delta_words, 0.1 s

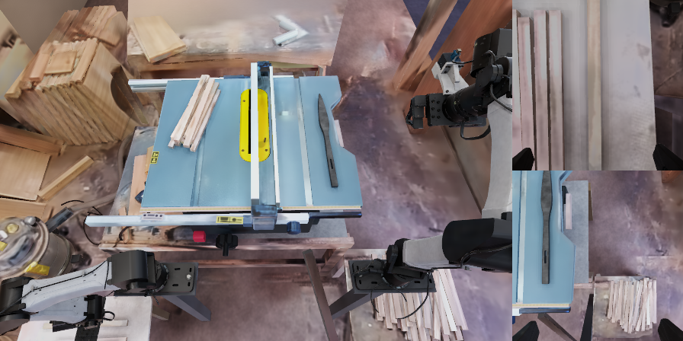R 390 525 461, 0 88 48, 100 -1 1, 95. L -603 1186 110, -44 90 -1, -3 0 100, 94. Camera 834, -1 85 53, 100 1 0

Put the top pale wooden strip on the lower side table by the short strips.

R right 0 L right 1 down 1 away 1 tipaway 0 open 1
